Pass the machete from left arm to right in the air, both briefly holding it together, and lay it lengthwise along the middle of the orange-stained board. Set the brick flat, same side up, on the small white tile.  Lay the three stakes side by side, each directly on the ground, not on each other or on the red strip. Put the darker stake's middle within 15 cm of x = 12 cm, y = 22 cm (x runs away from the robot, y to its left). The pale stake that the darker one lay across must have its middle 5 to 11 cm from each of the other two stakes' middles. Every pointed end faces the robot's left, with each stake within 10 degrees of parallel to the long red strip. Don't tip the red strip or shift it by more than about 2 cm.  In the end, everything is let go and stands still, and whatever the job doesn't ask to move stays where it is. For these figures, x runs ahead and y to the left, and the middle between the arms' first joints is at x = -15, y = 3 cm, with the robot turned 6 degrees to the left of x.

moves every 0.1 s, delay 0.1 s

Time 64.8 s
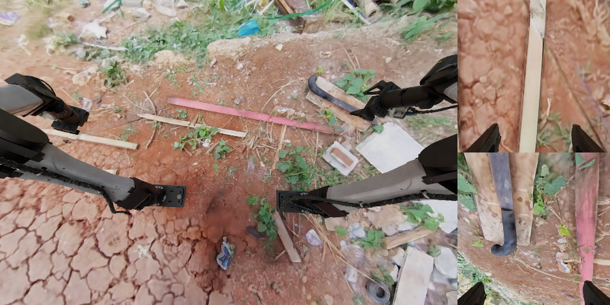C577 R633617329493589545456538419085 L330633311451587499513508599062

L453527501501508493500
L462530504501507494500
L474533508502507495500
L479533510503507496500
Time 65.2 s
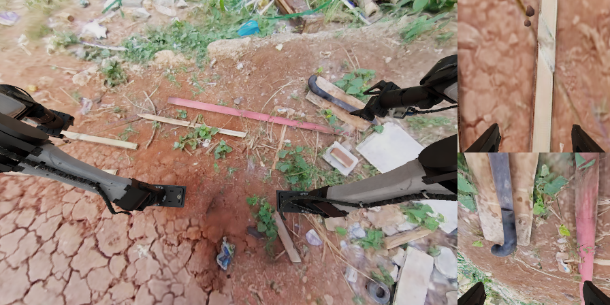C577 R633617329493589545456538419085 L312639309454589498514509599062

L483535511504506497500
L483537511505505498500
L490528509504504498500
L497518507503503498500
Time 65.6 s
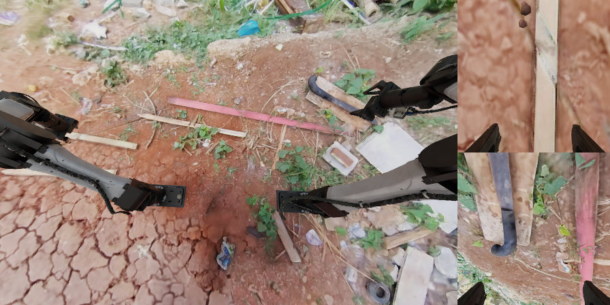C577 R633617329493589545456538419085 L306650309457590498517510598062

L500508508504503499500
L499503509504503499500
L499503509504503499500
L499503509504503499500
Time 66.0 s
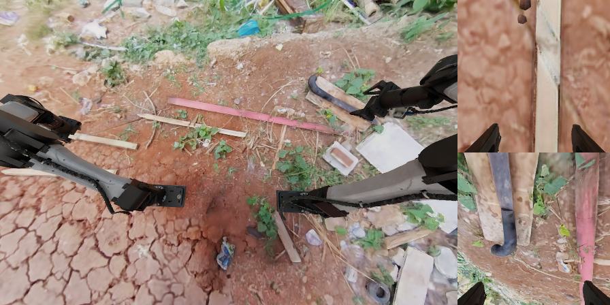C577 R633617329493589545456538419085 L306651309457590498517511598062

L500505508504503499500
L501506508504503499500
L501506507504502499500
L501506506503502499500
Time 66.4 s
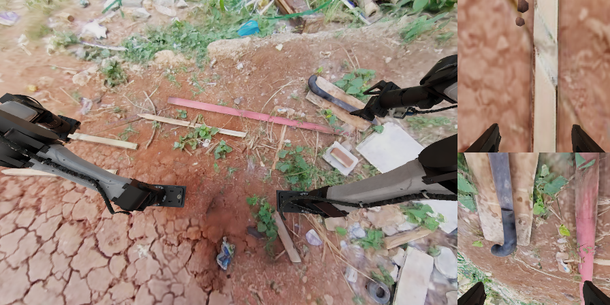C577 R633617329493589545456538419085 L306651309457590499518510598062

L501506506503502499500
L501506506503502499500
L501506506503502499500
L501506506503502499500
L501506506503502499500
L500505505503501500500
L500505503
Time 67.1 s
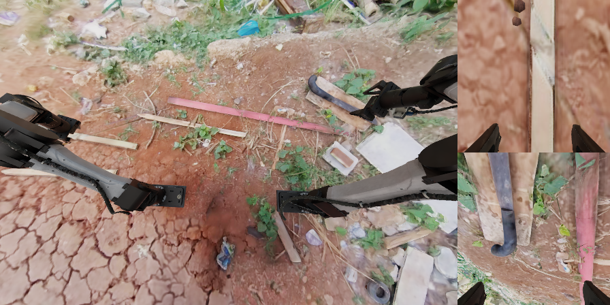C577 R633617329493589545456538419085 L306651310457590501519508598062

L501506501
L502506500
L503506499
L503506499
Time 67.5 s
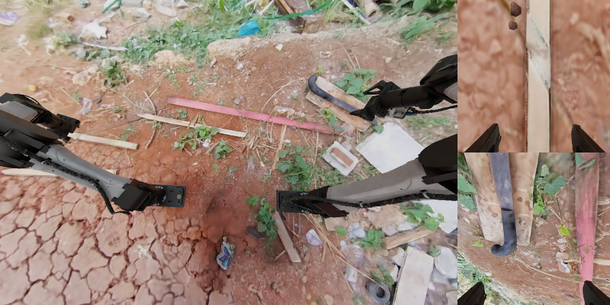C577 R633617329493589545456538419085 L306651311456590503519507598062

L503506498
L498519499
L494531500
L489540500
L486540500
L484529501
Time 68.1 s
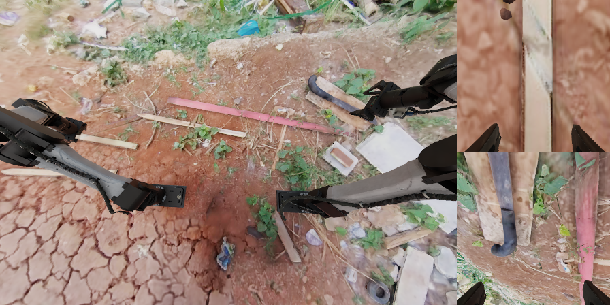C577 R633617329493589545456538419085 L305663311459591501520508598062

L484518503
L486512504
L488511504
L491512502
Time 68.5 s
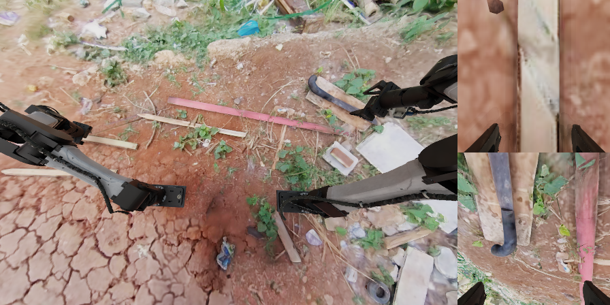C577 R633617329493589545456538419085 L301669312458591502520507598062

L494513500
L495512499
L495510500
L495512500
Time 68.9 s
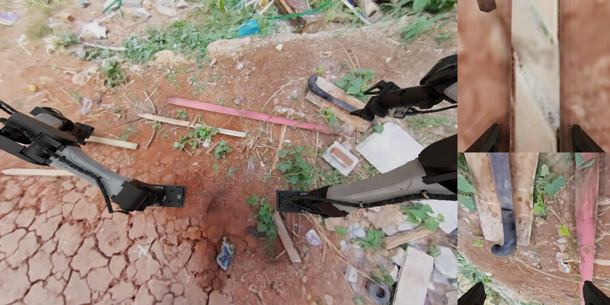C577 R633617329493589545456538419085 L300672312458591502520507598062

L498516498
L500519497
L502522495
L504526494498500497500
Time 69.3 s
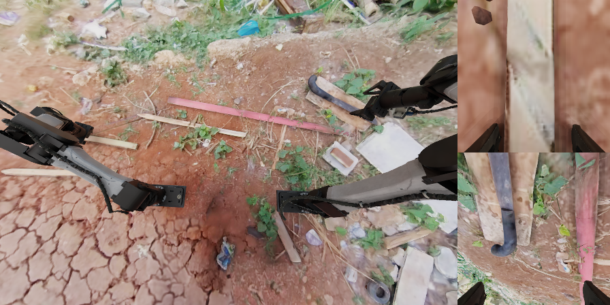C577 R633617329493589545456538419085 L298673314455589504520506598062

L505529493497500496500
L508533492497500495500
L510537490497499494500
L514524488497499493500
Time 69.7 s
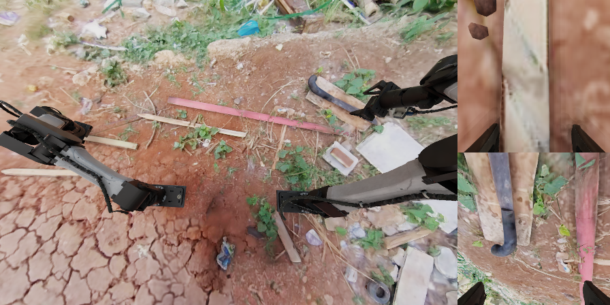C577 R633617329493589545456538419085 L295673315452588505520506598062

L516512488497499493500
L517512487496499492460
L517513487496499492460
L518513490497500491460
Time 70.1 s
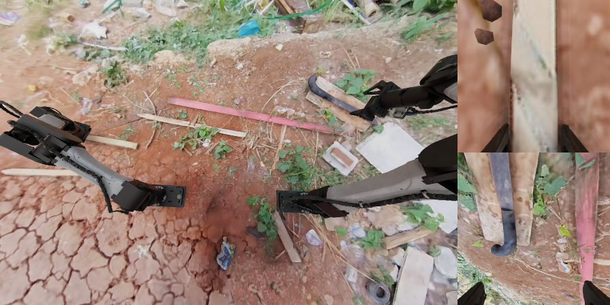C577 R633617329493589545456538419085 L294673314451587504519506598039

L518513490497500492462
L518513490497500492462
L518513490497500492462
L518502490496500492490
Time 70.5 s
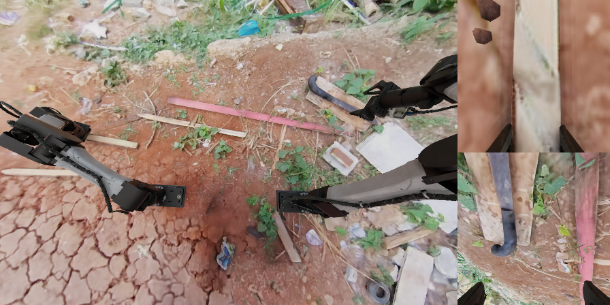C577 R633617329493589545456538419085 L294673314451587504519506598039

L518492489496500492490
L520480489496499492490
L521468491497499492490
L525452491498499493490
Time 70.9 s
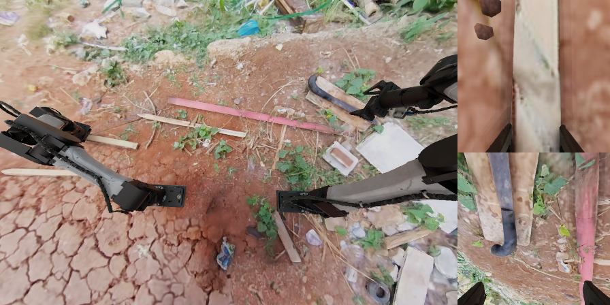C577 R633617329493589545456538419085 L297672313453588503520507598039

L527438493499499495490
L526432495500499497490
L520428499
L510454504503499503490
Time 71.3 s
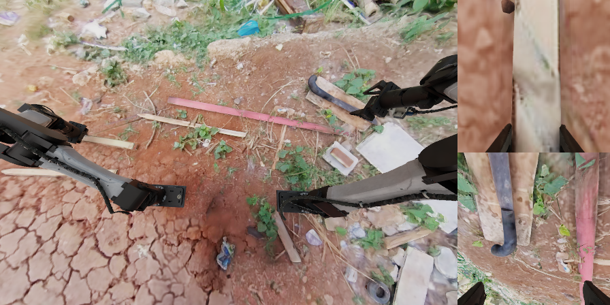C577 R633617329493589545456538419085 L304662309460592499520509597039

L504481507503499504490
L501493507503499503490
L499494506502498503490
L497490507503498503490
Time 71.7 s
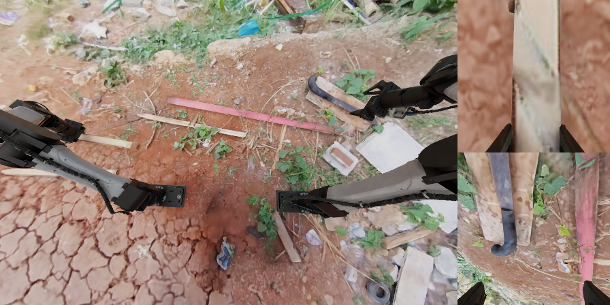C577 R633617329493589545456538419085 L307658308460592500521509597039

L497490507503498503490
L497490506502499503490
L497490506502499503490
L497490506502499503490
L497490507502499503490
L497490506502499503490
L497490506502499503490
L497490506502499503490
L497490506502499503490
L497490506502499503490
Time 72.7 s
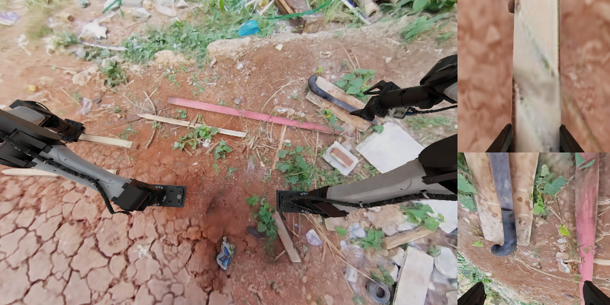C577 R633617329493589545456538419085 L307658309460592500520509598039

L497490505502499503490
L497491503501499503490
L497492501
L497492500
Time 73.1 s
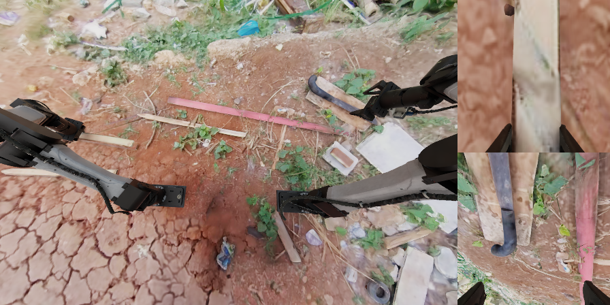C577 R633617329493589545456538419085 L306657310459591501520507598039

L498492499
L498492499
L498492499
L498492498
L498492499
L498492499
L498492499
L498492499
L511486499
L523479499
L544470499501500502490
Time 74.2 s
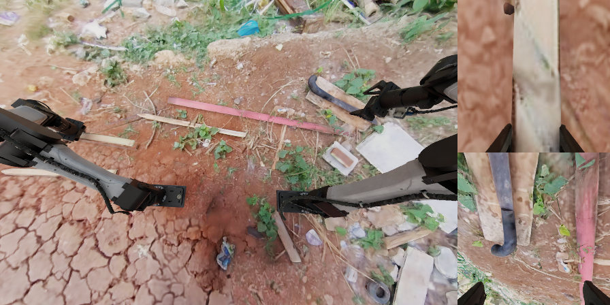C577 R633617329493589545456538419085 L311659309461592500520508598039

L552456503502500504490
L558450506504500507490
L560453508505499509490
L565466505504498508490
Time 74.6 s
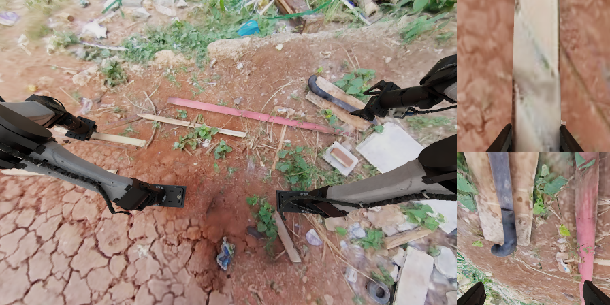C577 R633617329493589545456538419085 L333650310461592502523508597039

L568477501503497506490
L570485499503496505490
L570487497503495505490
L570487498503495505490
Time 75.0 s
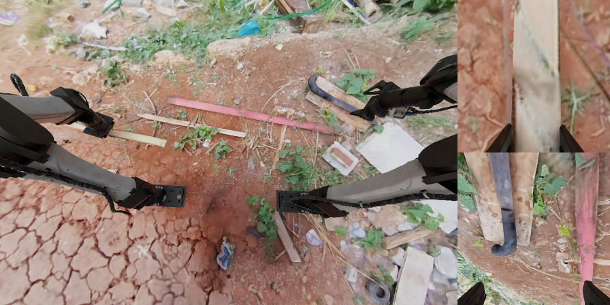C577 R633617329493589545456538419085 L356646310460591504525507597039

L570486498503495506490
L570487497503494506490
L571489494502493505490
L571491490501493504490
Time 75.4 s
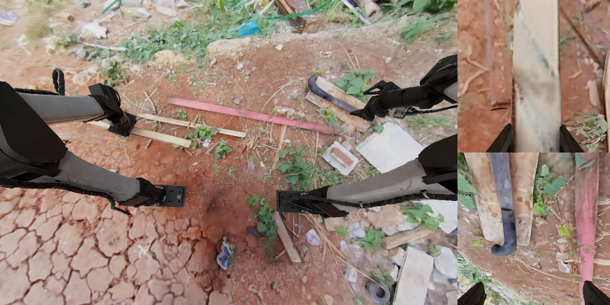C577 R633617329493589545456538419085 L382644313457590508527504596039

L571493486500492504490
L571494483499492504490
L571494482498491504490
L569494482498491504490
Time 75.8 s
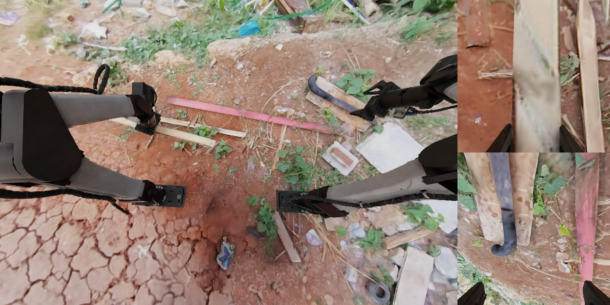C577 R633617329493589545456538419085 L410643314457589512529501596039

L567494484497491505490
L561507485497491506490
L555520482495491507490
L525536475493491509490
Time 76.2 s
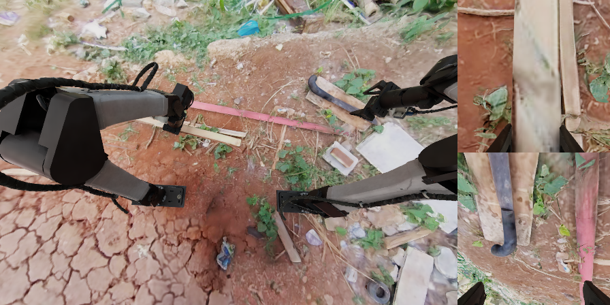C577 R633617329493589545456538419085 L437643315458590515529497596039

L498545471492492511490
L479541471492493512490
L474535472492496513490
L476528476493498512490
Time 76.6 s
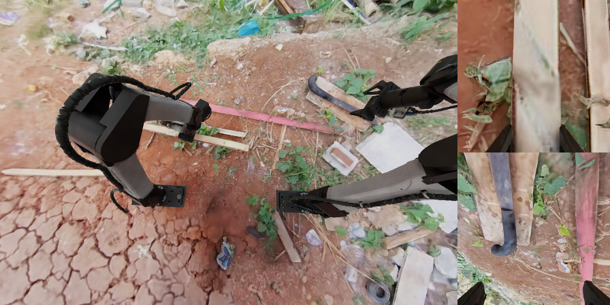C577 R633617329493589545456538419085 L443658308452588508523504597039

L477524479494499511490
L489512496498499505490
L501501513503499499490
L502495514503500498490
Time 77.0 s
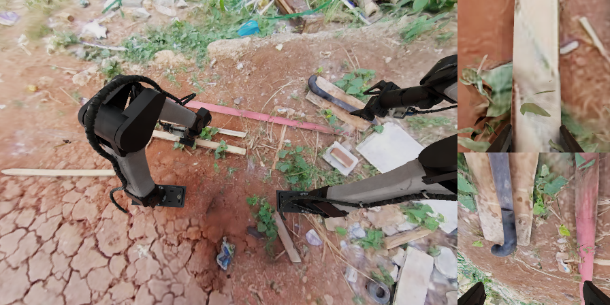C577 R633617329493589545456538419085 L441664307450587507522505597039

L500495508
L494497496497500502490
L491497491495500503490
L490496491494500503490
